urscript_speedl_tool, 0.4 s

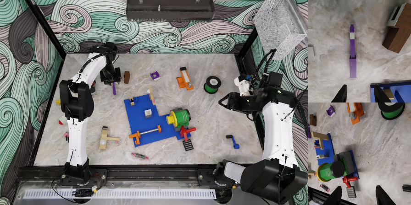R 307 669 360, -41 81 42, 89 45 0, 49. L -208 811 558, 3 100 7, 98 -5 20, 41. Camera 890, 1 88 48, 100 -1 0

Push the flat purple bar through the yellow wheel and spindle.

speedl(in_tool([0.000, 0.000, 0.000, 0.00, 0.00, 0.00]), a=5) # right
rq_move(121) # right
speedl(in_tool([0.005, 0.002, -0.003, -0.01, 0.02, -0.01]), a=5) # left
rq_move(146) # left
